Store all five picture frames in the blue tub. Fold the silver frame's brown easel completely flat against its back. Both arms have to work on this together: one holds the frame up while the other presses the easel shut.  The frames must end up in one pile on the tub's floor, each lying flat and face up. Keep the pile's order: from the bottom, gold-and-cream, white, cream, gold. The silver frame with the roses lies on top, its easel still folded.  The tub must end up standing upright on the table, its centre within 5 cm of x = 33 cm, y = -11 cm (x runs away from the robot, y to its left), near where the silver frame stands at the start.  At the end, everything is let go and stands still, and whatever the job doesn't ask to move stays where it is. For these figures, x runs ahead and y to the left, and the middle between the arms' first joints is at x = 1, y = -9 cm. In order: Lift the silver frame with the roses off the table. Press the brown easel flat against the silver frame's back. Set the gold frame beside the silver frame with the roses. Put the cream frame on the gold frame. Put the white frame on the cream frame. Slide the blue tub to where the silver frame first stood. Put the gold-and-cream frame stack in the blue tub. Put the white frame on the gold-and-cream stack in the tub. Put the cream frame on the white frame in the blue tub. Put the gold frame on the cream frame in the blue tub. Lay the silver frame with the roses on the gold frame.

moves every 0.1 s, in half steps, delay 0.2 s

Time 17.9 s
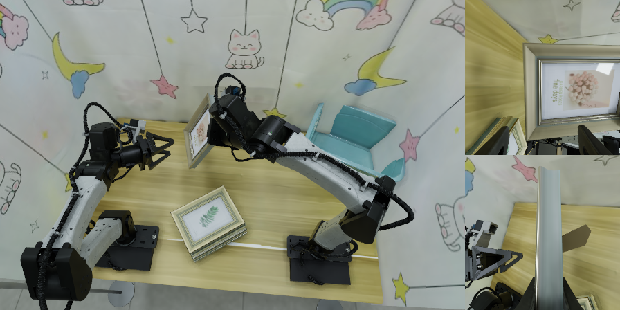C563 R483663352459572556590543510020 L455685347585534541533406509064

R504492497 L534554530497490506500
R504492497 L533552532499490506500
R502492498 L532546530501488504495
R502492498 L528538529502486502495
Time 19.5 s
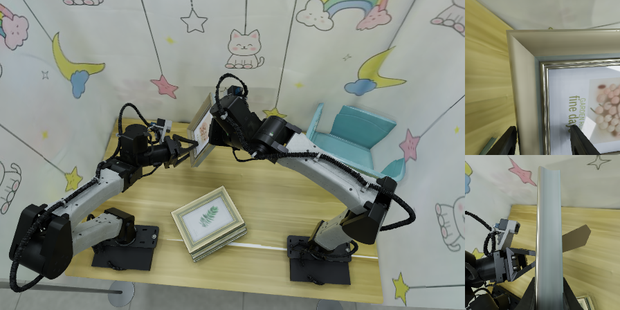C563 R485662353461572558590542509020 L470694352584535541536407505040

R489494495497494504490 L498520502494496501488
R487494496497494506490 L498516502496496501493
R487494494497494506490 L498516502496496501493
R487494494497494504490 L498516502496496501493
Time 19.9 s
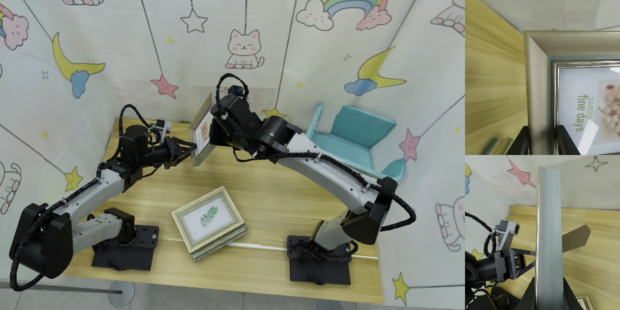C563 R485662353462571559591541509020 L470695352583536542537407506027

R487494494497494504490 L498516502496496501474
R487494494497494504490 L498516502
R487494494497494506490 L498516502496496501490
R487494494497494506490 L496514501496496503490
R485494496497494506490 L496514501496496503490
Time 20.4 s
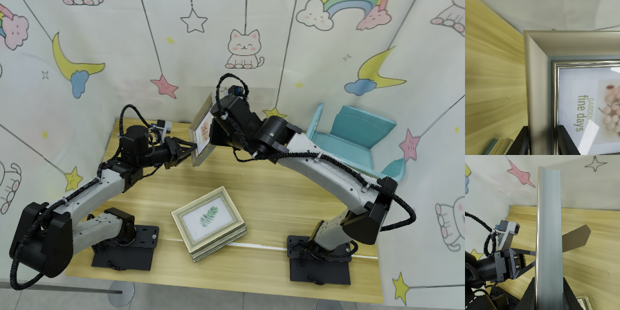C563 R485662353462572559591541509020 L470695352584536542536407506026

R485494496497494506490 L477488497496496503490
R485492496497496506490 L461464495496496503490
R485492496497496506490 L465464493496498503490
R491496495497496504490 L475470495
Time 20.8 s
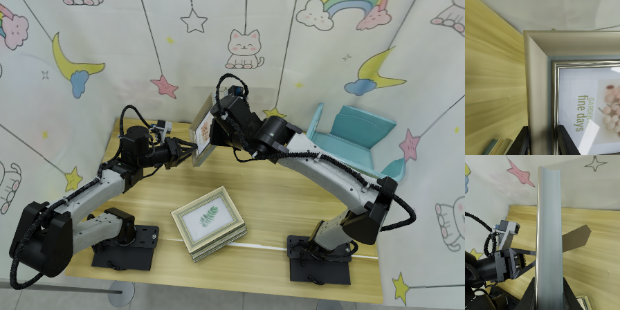C563 R485662353462572558591541509020 L470695352583536542537407507026

L490478497
R501504496 L494480497
R504504497 L494480497
R504504497 L494480497
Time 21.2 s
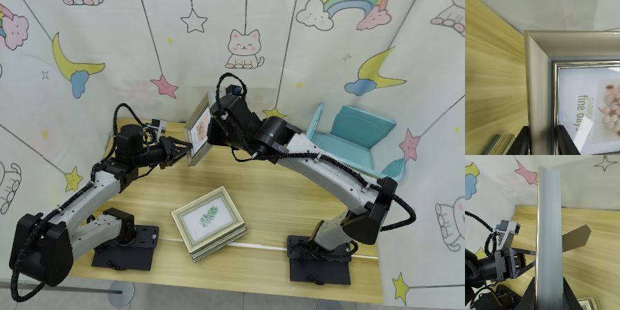C563 R483661352458570558589544511020 L467693351582537543538408507026

R504504497 L494480499
R504504497 L494480499
R504504497 L494480499
R504504497 L494480499
R501504496 L494480499
R501502496 L496480499
R501504496 L498482500
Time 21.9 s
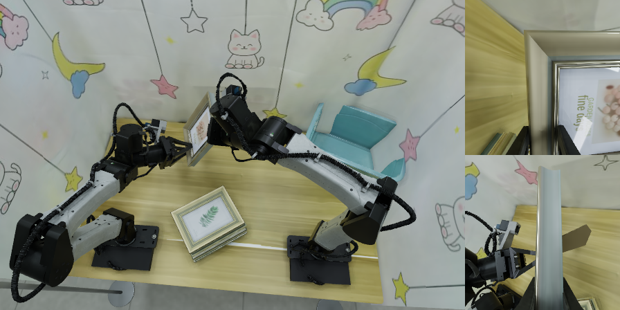C563 R483661352458570558589545510020 L466693351582538542539408507026

R504504497 L500484502
R504506497 L502486502
R504506497 L502486502
R504506497 L502486502
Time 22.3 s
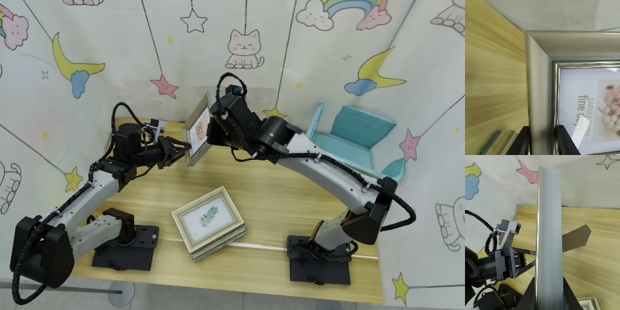C563 R482661352457570557588545511020 L466692351582539542539408508026

R504506497 L502486502
R506506497 L502486502
R504504497 L503486504
R504506497 L503486504
R504506497 L503486504
R504508497 L502488502
R504508497 L502490502
R504510497 L502490502
R504510497 L502490502
R504510497 L502490502
R504510497 L503490504
R504510497 L503490504
R504510497 L503490504
R504510497 L503492504
R504510497 L503492504
R504510497 L501492504
R504510497 L501492504
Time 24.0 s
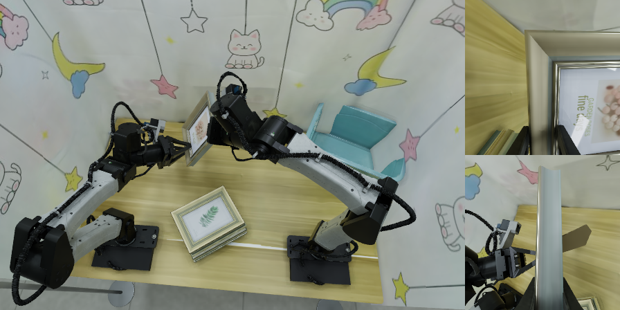C563 R483660352457570557588545511020 L466692351583538541538408508027

R504510497 L501492504
R504510497497500496540 L501492504
R504508497497500496540 L501492504
R504506497497500496540 L501492504
R501498504502502500512 L506494499508504503490
R513470488504504501507 L506496499508504503490
R527446472506504503500 L506496497511504505490
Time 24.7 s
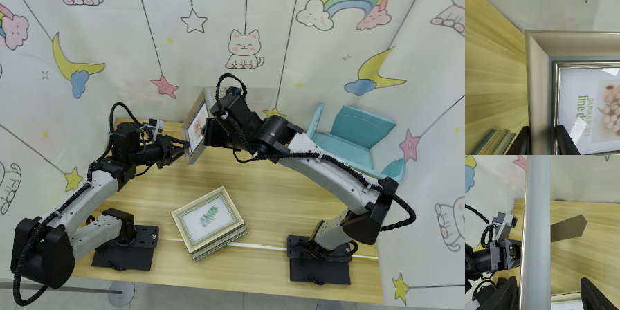C563 R483662350458573554589544511066 L465691351582538542536408514027

R539424458506504503500 L506498497511506505490
R549410447509506505500 L506498497511506505490
R541430462509508505500 L506498497511506505490
R532460484506510503500 L506498497511506505490
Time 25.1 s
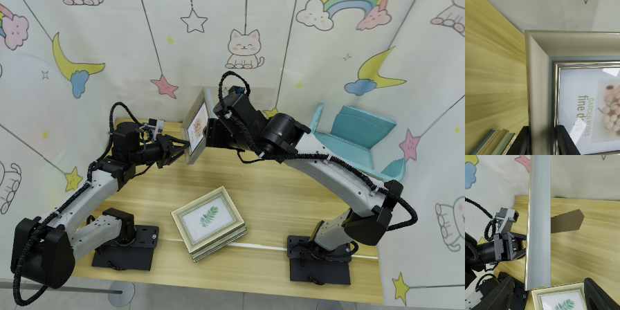C563 R487654344457573552589544513069 L465691352582538542535408514027

R521490503506512499500 L506500497511506505490
R510498511506510497500 L506500497511506505490
R506494513508510501500 L506500497511506505490
R504492514508510501500 L506500497511506505490
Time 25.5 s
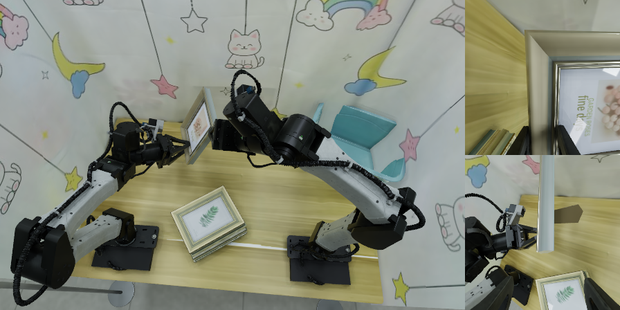C563 R490650340456573552589544513069 L465691352582538542535407514027

R502490514508510503500 L506500497511506505490
R502490514508510503500 L506500497511506505490
R500490514508510503500 L504500499511504505490
R500490514508510503500 L504500499508504503490
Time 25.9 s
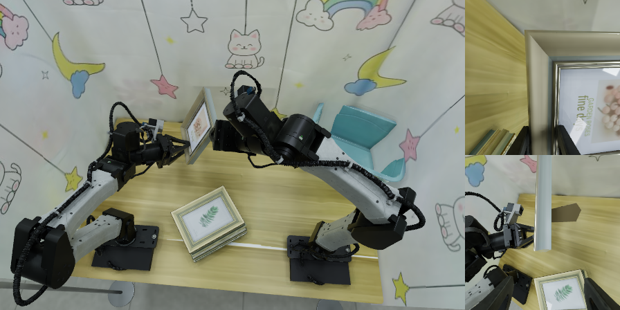C563 R490650340457574552589543512069 L465691352582538542536407513027

R500490514508510503500 L504500499506502503490
R500490516508510503500 L502500500506502503490
R500488516508510503500 L502500500506502503490
R500490514508508503500 L502500500506502503490
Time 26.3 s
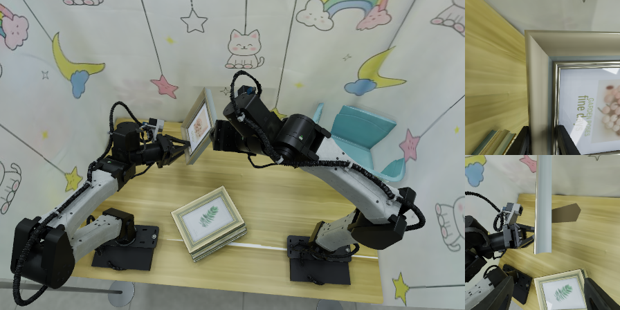C563 R491650340457574552589543512069 L465691351582538542536408512027

R498490512508506503500 L502500500506502501490
R497490510508506503500 L502500500506502501490
R497490510508506503500 L502500500506502501490
R522506517506506503473 L502500500506502501490
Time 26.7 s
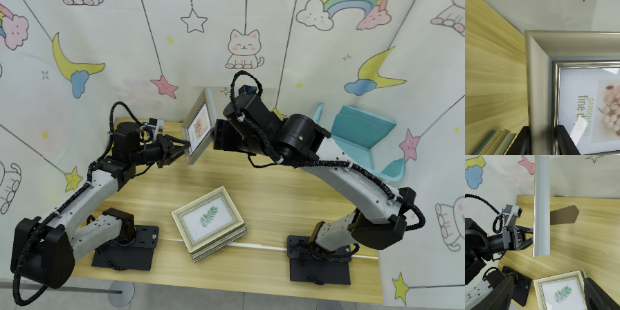C563 R491650341458574553590543511069 L465691351582538542536408512027

R547520522506506503473 L502500500506502501490
R570534525507504505485
R573536531507500509476
R561534532510494515476
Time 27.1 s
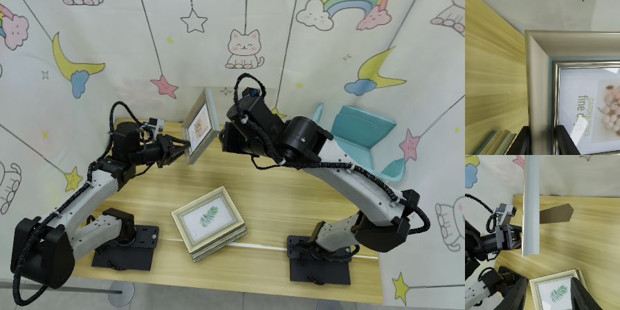C563 R498655341461575553591541508043 L465690352582537543537407510027

R534528530510490515488
R499530534511480525500 L500506498
R467528541511470537500 L500506498
R454536547512466545493 L500506498
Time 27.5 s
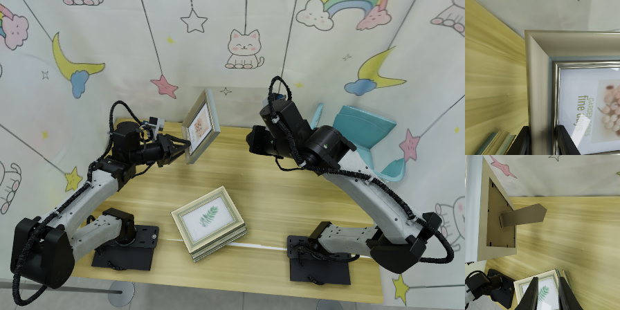C563 R509661344460575553590544507020 L466690352583536543537407508027

R444530550513462549493 L498506498
R438518547517458554493 L498506498
R436512549520458556500 L498506498
R436518551518458556500 L498506498
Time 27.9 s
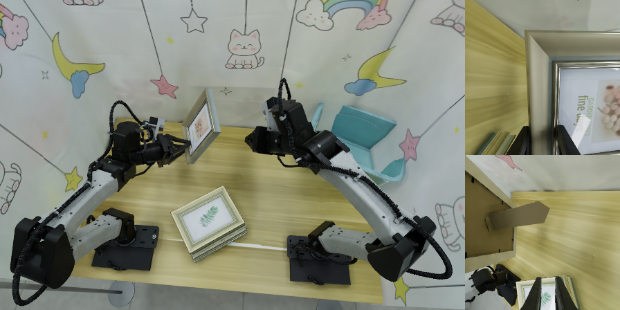C563 R507672350444569545581557514013 L466690352583536543537407508027

R440524550517458554500 L498506498
R444524546517458554500 L498506498
R447518543520458556500 L498506498
R451516541520458556490 L498506498
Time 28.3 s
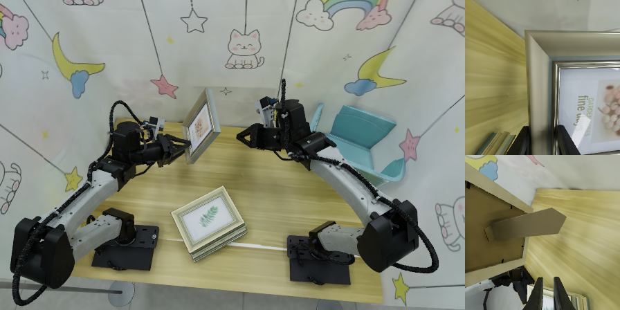C563 R499680358421552533560576525011 L466690352583536543537407507027

R457516538520460556490 L498506498
R463504525518470544500 L498506498
R469492510518480530500 L498506498
R474480501519488520500 L498504500
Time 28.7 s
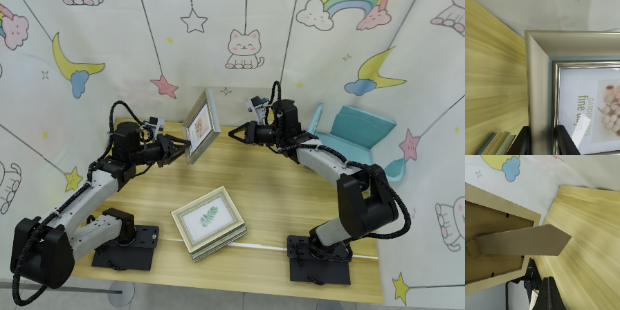C563 R493688365408533520538587533000 L466690351583536543537407508027

R474486500516492514500
R464502503509494509500
R452510502507494507500
R440508506507496505500
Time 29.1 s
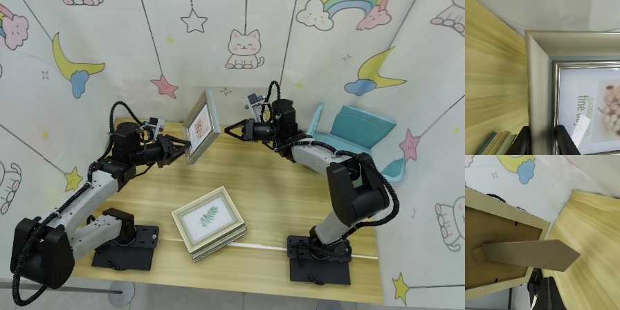C563 R490686366405526519532587538000 L466690351583537542537407508027

R437498515511500507500
R434488519511504507500
R434486519511506507500
R438480516511506507500
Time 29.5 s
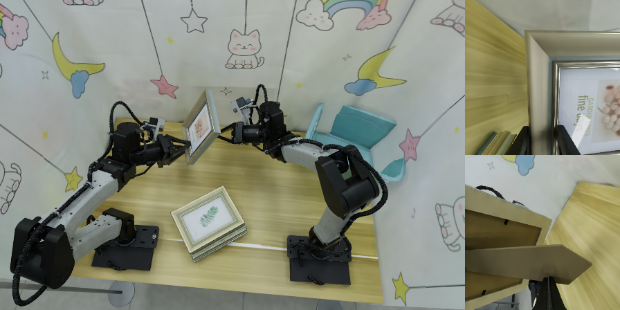C563 R481689365405526514530588538000 L466690351583537542537407508027

R445476511511506507500
R455474510509506505500
R469480510509504505500
R473484512507504505500
